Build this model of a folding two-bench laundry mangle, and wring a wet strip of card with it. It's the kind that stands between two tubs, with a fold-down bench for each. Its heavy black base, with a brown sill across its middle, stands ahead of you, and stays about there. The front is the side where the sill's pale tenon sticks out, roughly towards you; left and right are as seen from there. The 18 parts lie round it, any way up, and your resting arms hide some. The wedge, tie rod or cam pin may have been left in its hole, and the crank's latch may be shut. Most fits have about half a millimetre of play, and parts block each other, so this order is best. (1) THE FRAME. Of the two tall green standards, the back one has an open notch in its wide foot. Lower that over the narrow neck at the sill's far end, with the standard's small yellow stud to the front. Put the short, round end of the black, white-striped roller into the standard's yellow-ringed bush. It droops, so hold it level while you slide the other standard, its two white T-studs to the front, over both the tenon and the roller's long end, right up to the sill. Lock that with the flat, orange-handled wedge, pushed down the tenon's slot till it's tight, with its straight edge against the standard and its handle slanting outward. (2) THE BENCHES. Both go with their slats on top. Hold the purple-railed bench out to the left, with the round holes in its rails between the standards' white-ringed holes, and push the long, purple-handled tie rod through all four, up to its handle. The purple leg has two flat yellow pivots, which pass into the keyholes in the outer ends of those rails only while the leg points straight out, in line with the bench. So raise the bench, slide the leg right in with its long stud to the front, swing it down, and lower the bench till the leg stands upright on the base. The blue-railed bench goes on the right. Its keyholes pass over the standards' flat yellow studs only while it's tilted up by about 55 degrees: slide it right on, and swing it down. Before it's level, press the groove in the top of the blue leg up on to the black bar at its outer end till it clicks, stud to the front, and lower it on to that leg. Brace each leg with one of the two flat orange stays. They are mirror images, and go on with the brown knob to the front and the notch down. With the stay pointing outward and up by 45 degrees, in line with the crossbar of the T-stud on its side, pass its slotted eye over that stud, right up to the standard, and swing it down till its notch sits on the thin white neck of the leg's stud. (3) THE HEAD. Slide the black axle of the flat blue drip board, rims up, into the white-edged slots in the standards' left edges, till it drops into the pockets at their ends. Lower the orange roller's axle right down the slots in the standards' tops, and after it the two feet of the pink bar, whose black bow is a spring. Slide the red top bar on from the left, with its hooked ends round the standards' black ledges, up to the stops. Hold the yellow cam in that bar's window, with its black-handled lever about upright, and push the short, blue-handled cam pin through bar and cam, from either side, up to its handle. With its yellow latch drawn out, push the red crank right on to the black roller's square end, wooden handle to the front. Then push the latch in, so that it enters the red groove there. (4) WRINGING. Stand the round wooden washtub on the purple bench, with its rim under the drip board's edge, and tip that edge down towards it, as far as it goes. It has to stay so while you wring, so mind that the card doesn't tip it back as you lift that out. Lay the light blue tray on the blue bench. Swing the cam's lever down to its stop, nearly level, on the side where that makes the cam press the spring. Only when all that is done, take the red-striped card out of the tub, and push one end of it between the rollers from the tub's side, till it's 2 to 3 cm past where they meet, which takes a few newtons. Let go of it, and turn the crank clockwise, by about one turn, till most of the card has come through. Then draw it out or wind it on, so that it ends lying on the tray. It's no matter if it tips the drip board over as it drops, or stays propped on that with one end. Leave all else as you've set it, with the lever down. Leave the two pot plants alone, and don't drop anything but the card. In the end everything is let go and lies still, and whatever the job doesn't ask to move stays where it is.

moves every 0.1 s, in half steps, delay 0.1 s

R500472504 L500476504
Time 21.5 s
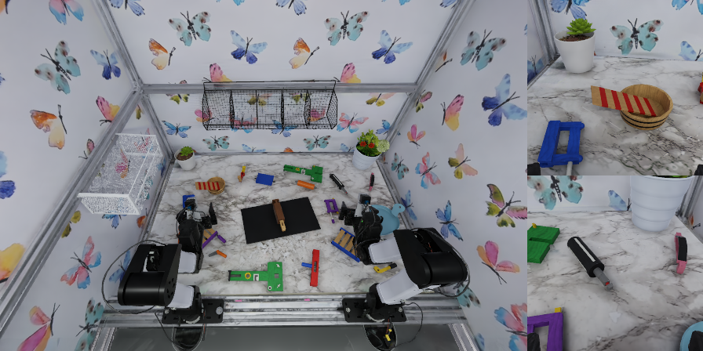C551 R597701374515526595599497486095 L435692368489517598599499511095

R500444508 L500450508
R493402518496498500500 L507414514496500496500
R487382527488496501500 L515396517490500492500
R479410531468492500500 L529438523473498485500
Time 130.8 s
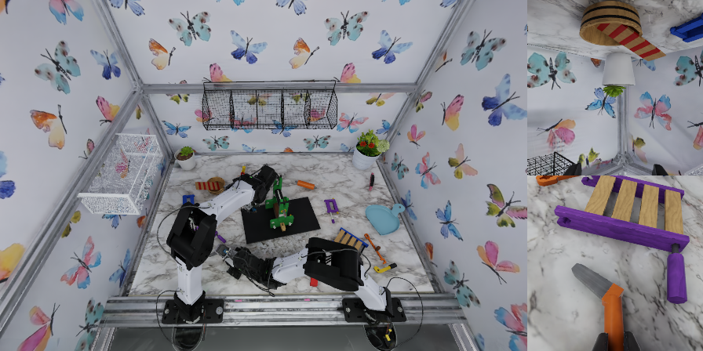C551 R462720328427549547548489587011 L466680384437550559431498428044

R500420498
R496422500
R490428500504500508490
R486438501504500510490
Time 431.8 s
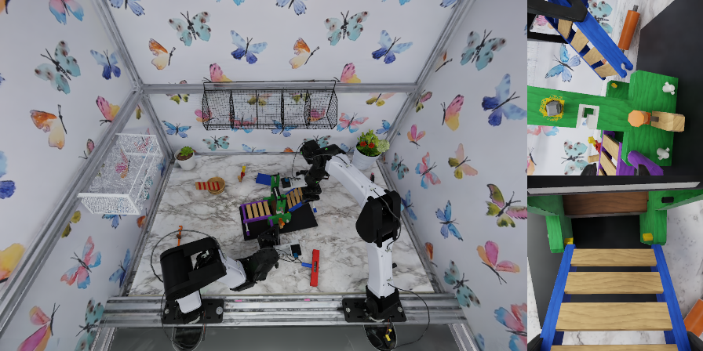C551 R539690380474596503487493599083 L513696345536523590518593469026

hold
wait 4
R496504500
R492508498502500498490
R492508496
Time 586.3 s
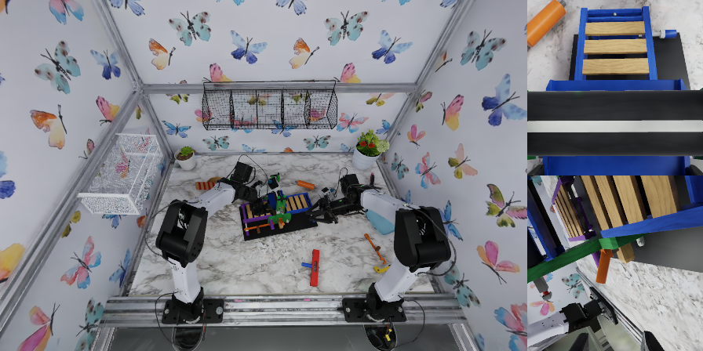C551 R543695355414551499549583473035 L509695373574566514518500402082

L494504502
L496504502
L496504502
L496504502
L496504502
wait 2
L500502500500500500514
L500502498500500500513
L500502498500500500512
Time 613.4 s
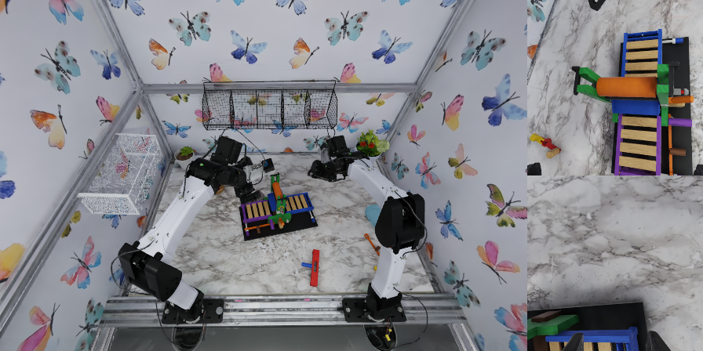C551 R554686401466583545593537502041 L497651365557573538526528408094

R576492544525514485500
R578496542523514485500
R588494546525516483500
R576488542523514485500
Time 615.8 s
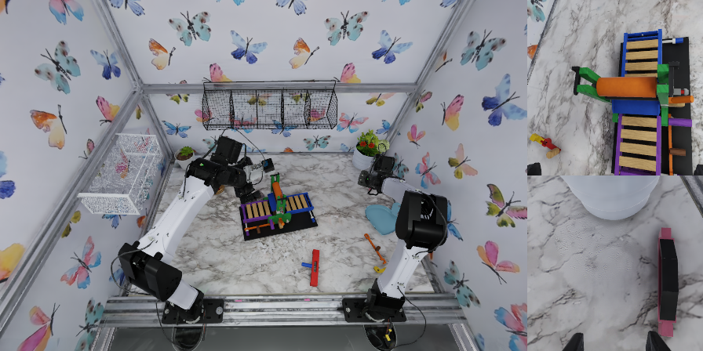C551 R619705409515574566595508469041 L497651365557573538526528408094

R558506495507512484500
R544506506507508486500
R533506514507506488500
R529510517506506490500
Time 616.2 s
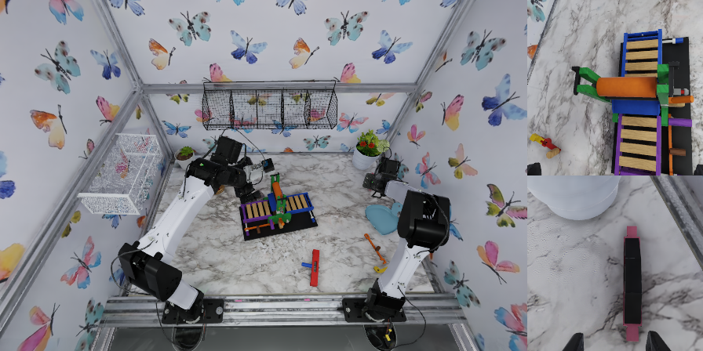C551 R627709408521573565593505464041 L497651365557573538526528408094

R527506517506506490500
R529496519508506490500
R531488523510506490500
R533484526511506488500
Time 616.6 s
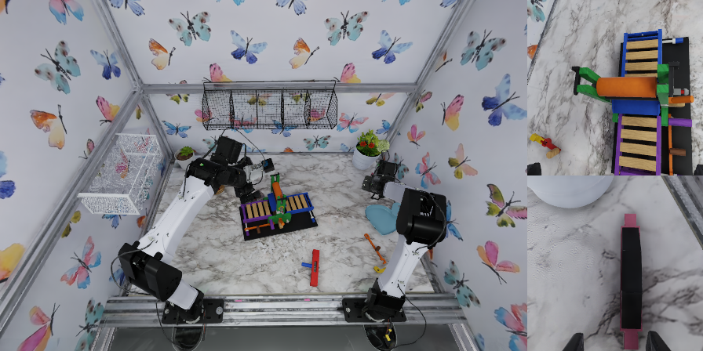C551 R628714408521575563593505463041 L497651365557573538526528408094

R531482525511506488500
R527480521511504488500
R525476519510504490500
R523476517510504490500
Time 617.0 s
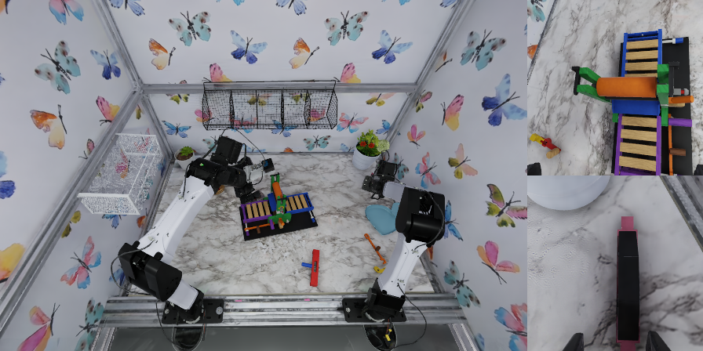C551 R629715409522574563593504463041 L497651365557573538526528408094

R523474517510504490500
R521476515510504490500
R521476515510504490500
R519478513508504492500
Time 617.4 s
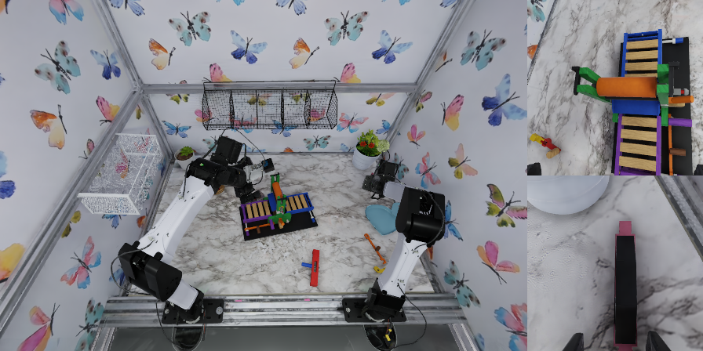C551 R629714410523573564593504463041 L497651365557573538526528408094

R514484511506504494500
R508490506
R502498502
hold
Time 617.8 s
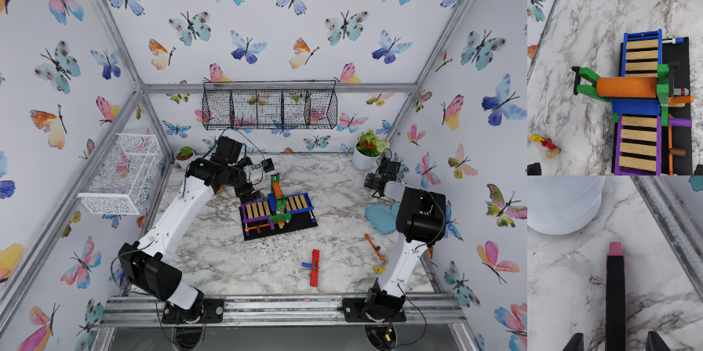C551 R632712411526570566592502461041 L497651365557573538526528408094

R498504498
R498504498
R498504498
R496504498
R496504498
R498504498
R498504498
R498504498
R498504498
R498504498
R498504498
R498502498
R498502498
R498502498
R502516508
R507530520
R511536531
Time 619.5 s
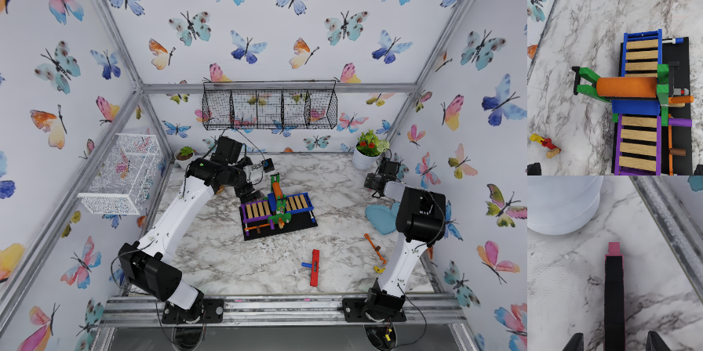C551 R632713411526571566592502461041 L497651365557573538526528408094

R514528539
R514508537506500498500
R514492535508500498500
R513486525508500498500
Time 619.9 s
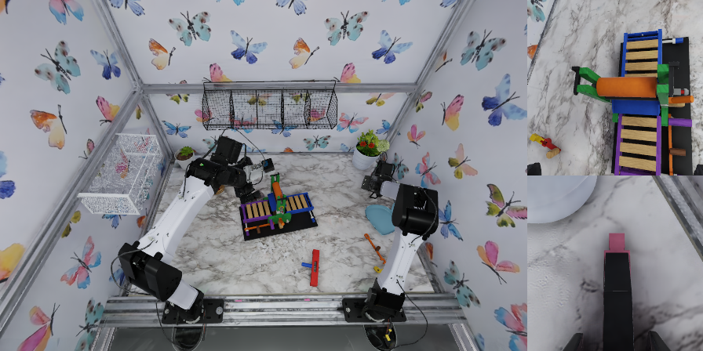C551 R633721415526573564592501461041 L497651365557573538526528408094

R509488516506500498500
R507488512506500498495
R507486512506500498495
R507486512506500498500
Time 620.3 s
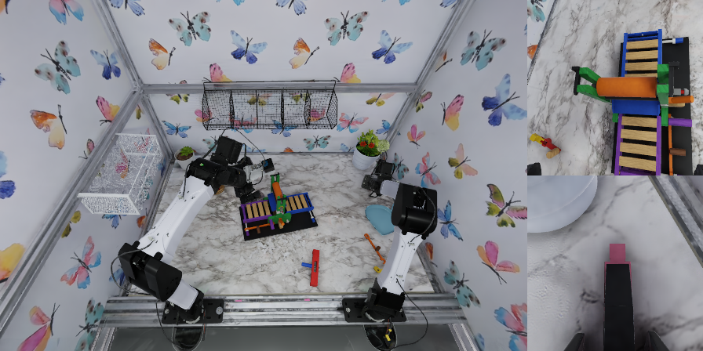C551 R633721416526572564592501461038 L497651365557573538526528408094

R507486512
R508488510
R506492506
R502496502502498500491
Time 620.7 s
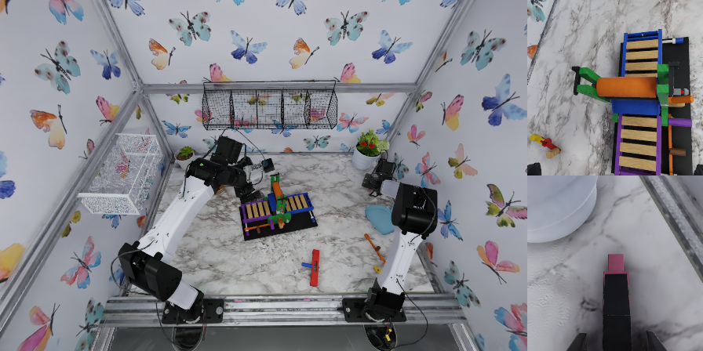C551 R634720417526571565592502461037 L497651365557573538526528408094

R500498502500498500491
R498500500500498500495
hold
hold
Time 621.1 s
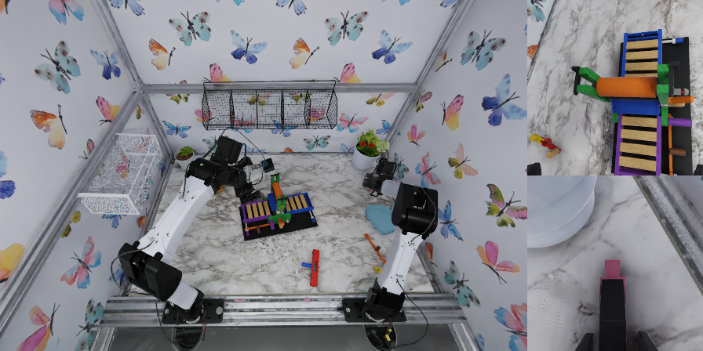C551 R635719418527570566592501461029 L497651365557573538526528408094

hold
R498502498500500500472
R498502498500500500472
R498502498500500500486
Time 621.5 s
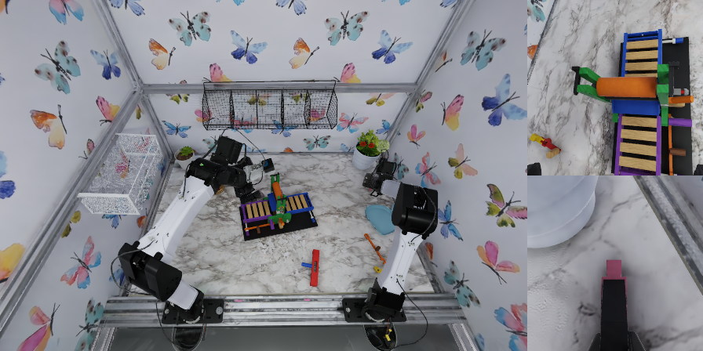C551 R635719418527570566592501461015 L497651365557573538526528408094

R498502498498500500486
R498502498498500500486
R498492498
R500482498
R500468498
R500454498
R500436498
R500420498
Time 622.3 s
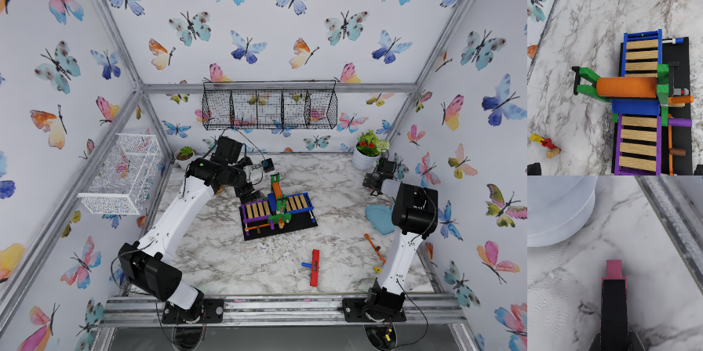C551 R635719417526572565592501461015 L497651365557573538526528408094

R500420500
R502428504506502498490
R502444502506502498490
R500456500
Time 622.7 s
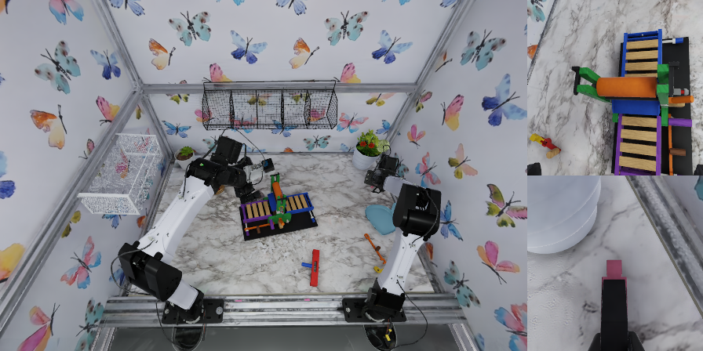C551 R635714417526572564592501461015 L497651365557573538526528408094

R500458500
R500458502506500498490
R502458504506500498490
R502468506506500498490
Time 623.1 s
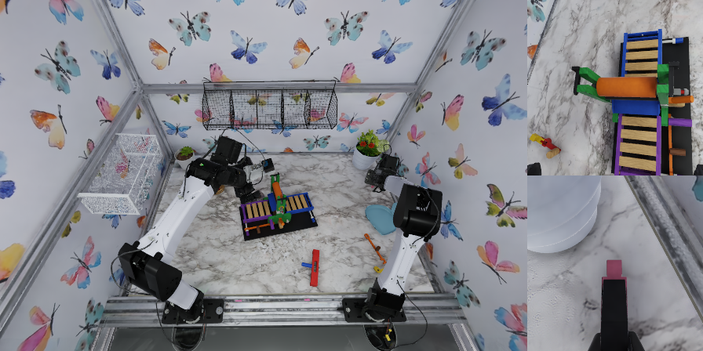C551 R634713417526572564592501461015 L497651365557573538526528408094

R502484504
hold
R500506500
R498506500
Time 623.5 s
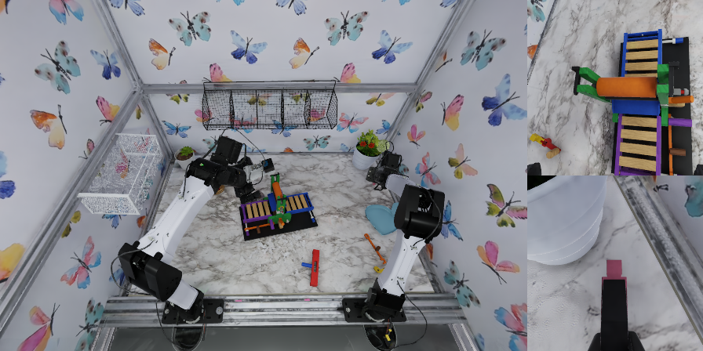C551 R635708418527570566592501461016 L497651365557573538526528408094

R500506500
R500506500
R500506500
R500506500
R500506500
R500504500
R500506500
R500506500
R500506500
R500504500
R500504500
R500504500
R500504500
R514506495498512500490
R529506489498522500490
R532518492500524500490
R532530494500522500490
R526544493498516500490
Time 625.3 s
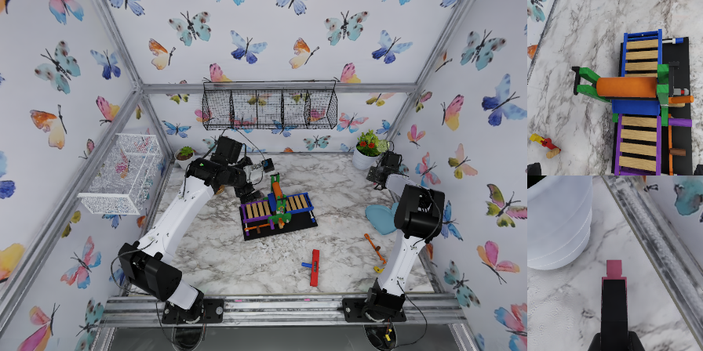C551 R636708417530570565590502456016 L497651365557573538526528408094

R520546493498512500490
R514542493498508498490
R512536493498506498490
R510536490498506498490
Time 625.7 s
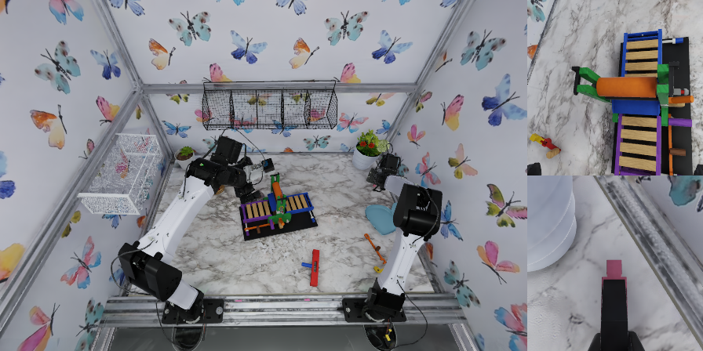C551 R638712417532570564588502453016 L497651365557573538526528408094

R509540488496506500490
R509544486494506500490
R509544486494506500490
R509542486496506500490
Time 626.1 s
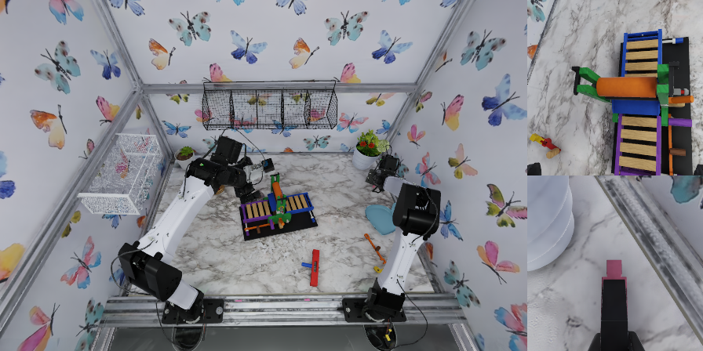C551 R638714418533570564588502452016 L497651365557573538526528408094

R509536486496506500490
R509530486496504498490
R509526486496504498490
R509524486496504498490
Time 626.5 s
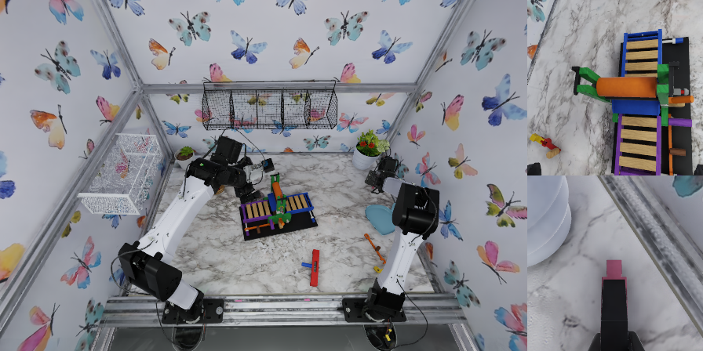C551 R638716418533570563588503452016 L497651365557573538526528408094

R509526484496504498490
R509524486496504500490
R507522488496504500490
R504512494
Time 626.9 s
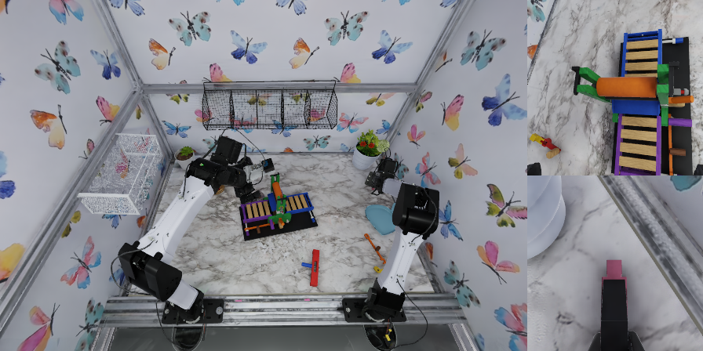C551 R639718416533571563587502451016 L497651365557573538526528408094

R502506496
hold
hold
R500502498500500500514
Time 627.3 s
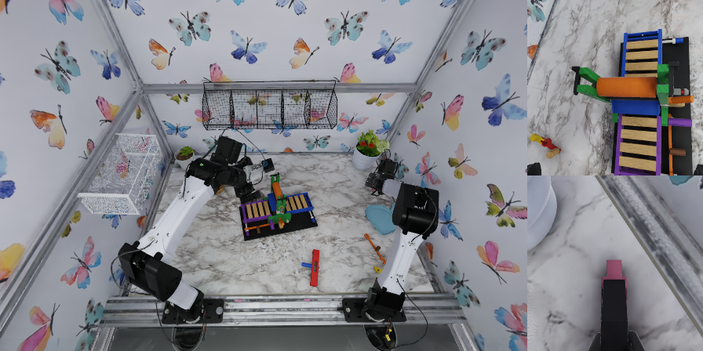C551 R639719416534571562587501451016 L497651365557573538526528408094

R500502498500500500514
R498502498500500500512
hold
R490488490
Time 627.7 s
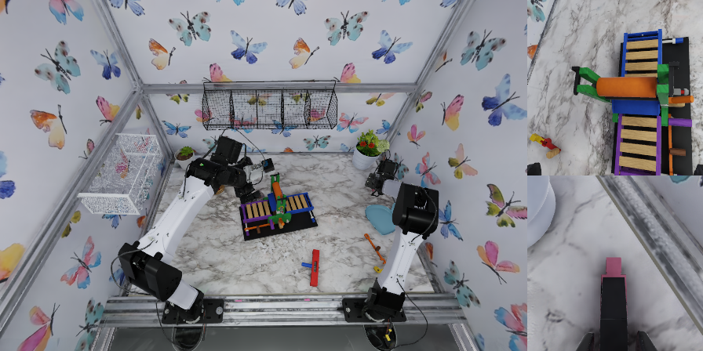C551 R639720416534571562587501450028 L497651365557573538526528408094

R483476479498500500500
R477442473500498500517
R477404473502498500517
R486410489506498498508
